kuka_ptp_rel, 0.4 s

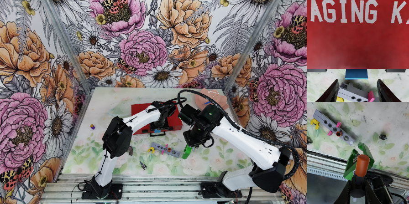R joints 47 82 87 -92 1 29, 162 -140 226, 5 2 -100, 30 -96 -1, 22. L joints -44 122 103 -65 -6 -51, 323 10 90, 16 0 -99, 11 -99 2, 61. Camera -137 54 881, 65 -1 -76, -1 -100 1

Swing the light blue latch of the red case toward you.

R: GRIP(10.6)
L: PTP_REL {A1 0.07, A2 0.60, A3 -1.29, A4 1.82, A5 0.03, A6 0.18}
L: GRIP(61.7)
